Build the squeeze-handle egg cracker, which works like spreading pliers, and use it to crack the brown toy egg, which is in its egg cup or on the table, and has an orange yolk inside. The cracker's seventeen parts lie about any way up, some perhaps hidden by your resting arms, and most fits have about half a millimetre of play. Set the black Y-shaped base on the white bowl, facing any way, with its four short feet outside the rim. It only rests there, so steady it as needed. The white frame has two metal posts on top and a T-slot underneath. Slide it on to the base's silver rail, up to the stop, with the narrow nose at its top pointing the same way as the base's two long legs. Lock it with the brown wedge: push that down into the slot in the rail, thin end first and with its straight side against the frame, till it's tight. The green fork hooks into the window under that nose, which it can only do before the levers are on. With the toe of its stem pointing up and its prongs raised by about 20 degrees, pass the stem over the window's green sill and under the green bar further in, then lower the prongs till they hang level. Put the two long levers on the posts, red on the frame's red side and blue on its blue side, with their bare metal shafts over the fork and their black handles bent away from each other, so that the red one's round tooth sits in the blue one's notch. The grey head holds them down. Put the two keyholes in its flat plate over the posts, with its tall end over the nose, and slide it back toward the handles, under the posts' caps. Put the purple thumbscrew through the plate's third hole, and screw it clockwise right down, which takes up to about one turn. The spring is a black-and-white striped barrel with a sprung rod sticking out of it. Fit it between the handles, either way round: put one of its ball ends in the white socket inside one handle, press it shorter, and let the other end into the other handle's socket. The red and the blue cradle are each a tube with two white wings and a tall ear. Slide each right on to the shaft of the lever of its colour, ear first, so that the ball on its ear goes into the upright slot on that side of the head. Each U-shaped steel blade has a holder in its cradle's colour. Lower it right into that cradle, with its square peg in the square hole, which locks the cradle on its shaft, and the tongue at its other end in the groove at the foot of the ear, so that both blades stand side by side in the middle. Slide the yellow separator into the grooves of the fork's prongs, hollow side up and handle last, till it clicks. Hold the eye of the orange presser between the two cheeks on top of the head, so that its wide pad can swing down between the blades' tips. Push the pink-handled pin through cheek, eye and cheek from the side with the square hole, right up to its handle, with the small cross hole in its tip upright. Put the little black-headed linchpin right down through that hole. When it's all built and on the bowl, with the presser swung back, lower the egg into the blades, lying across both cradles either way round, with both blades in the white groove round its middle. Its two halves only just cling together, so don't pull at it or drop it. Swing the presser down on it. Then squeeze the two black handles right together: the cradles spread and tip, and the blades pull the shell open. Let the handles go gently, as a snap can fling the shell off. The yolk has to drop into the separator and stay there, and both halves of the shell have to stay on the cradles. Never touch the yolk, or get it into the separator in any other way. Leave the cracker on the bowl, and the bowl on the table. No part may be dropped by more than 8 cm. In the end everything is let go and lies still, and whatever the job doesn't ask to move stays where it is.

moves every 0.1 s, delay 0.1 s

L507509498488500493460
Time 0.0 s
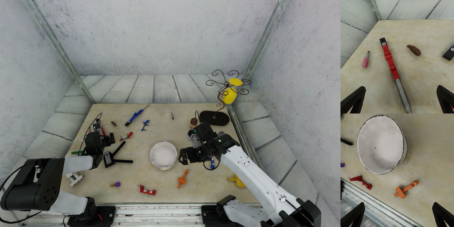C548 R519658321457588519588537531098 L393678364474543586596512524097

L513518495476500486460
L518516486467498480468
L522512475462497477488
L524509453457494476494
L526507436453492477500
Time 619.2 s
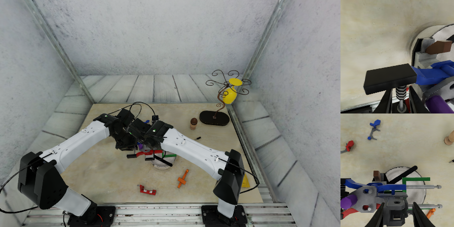C548 R483647340498585553599496510040 L450663334528596503596472504020

R498469477500499501509 L494459499503502497500
R499472471499497500509 L497455495503503495500
R502495463496484497505 L498471491501504497500
R504510458494471496500 L499487490498503498500
R504523451493460498500 L499501491496502499500
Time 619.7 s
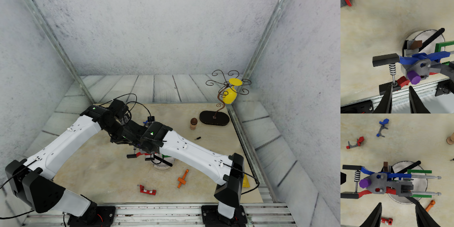C548 R481642331494586551598496519048 L449648336532594510595468502020

R497526449494453502500 L500504493496502500500
R492529447497449506500 L512484493507508489500
R490532447498447508500 L523463493517514478500
R492534447500446510500 L532443488526520469500
R493533447502446512500 L538431485531524466500
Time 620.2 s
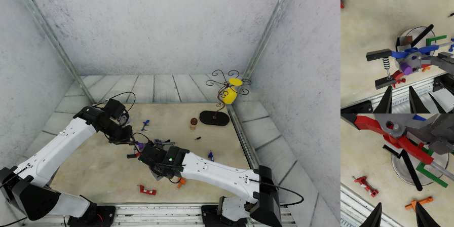C548 R486659310475591533574495567049 L451642333542590515591459493020

R494533449504446514500 L530454491522519475500
R494531451505446515500 L522479498512513485500
R486527465504459514500 L515501504503508494500
R478523476503472513500 L511509505499506497500
R475509487502483512500 L509508504499505498500
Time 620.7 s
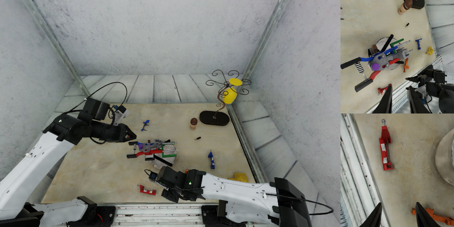C548 R491677291457589514526498596049 L457627330565572526576443469020

R479501493501490510500 L508507504499504498500
R484494496501494508500 L507506503500504498500
R489495496500496506500 L507506504500503498500
R493497495499496504500 L507506503500503498500
R495498495499496503500 L507507503500503498500
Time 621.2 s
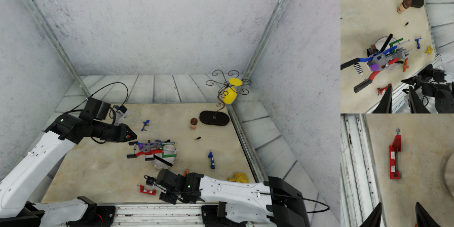C548 R487679290449585512518497598049 L457627330565572525575443468020

R495498494499496502500 L507507503499503499500
R495499494499497502500 L506507503499503499500
R495499494498497502500 L506506503499503499500
R496498495498497502500 L506506503500503499500
R496498496499497503500 L506506503499503499500
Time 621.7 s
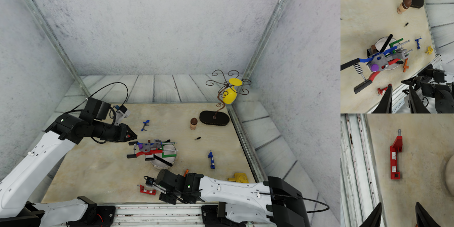C548 R486679290449585512517497598049 L457627330565571525575443468020

R496498496499497503500 L506506503499503499500
R496498496498498503500 L506506503499503499500
R496498496498498503500 L506506503499503499500
R496498495498498502500 L506506503499503499500
R496498495498498502500 L505505503
R496498496498498502500 L504503502
R496498496498498502500 L502502501
R496498496498498502500 L501502500
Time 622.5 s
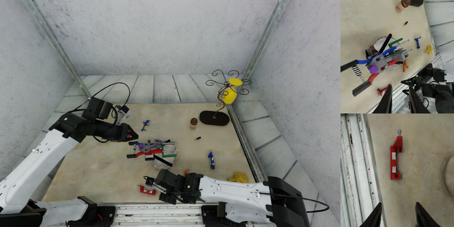C548 R486679290449585512517497598049 L459628331566571523574442467020

R496498495498498503500 L500502500
R496498495498498503500 L500502500
R496498496499498502500 L500502500
R497498497499498502500 L501502500
R497498497 L500502500
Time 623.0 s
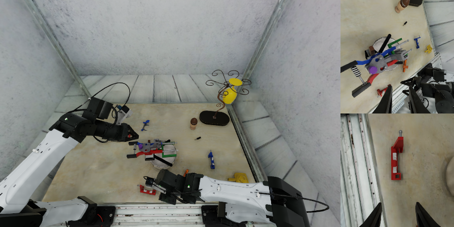C548 R486679289449585511517497599049 L459628331567571523574442466020

R497498497 L500502500
R491511498499498502500 L500502500
R485523499499498502500 L500502500
R485527500 L500502500
R484524500500498503500 L500502500
R482515500501498505500 L500502500
R481512500501498506500 L500502500
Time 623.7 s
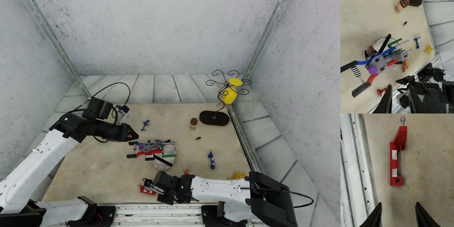C548 R483688290451586510516498599049 L459628331567571523574442466020

R485511500500499505500 L500502500
R488509500500499504500
R489507500500499503500
R490506499
R491507499
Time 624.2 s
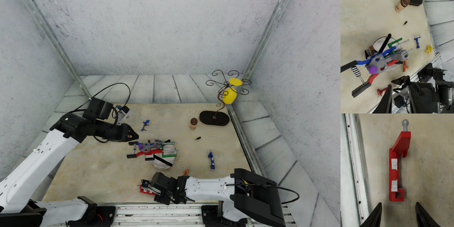C548 R480693291449585510516498599049 L459629331566571523574442466020

R491506498
R492505498
R493503498
R495500499
R497500498
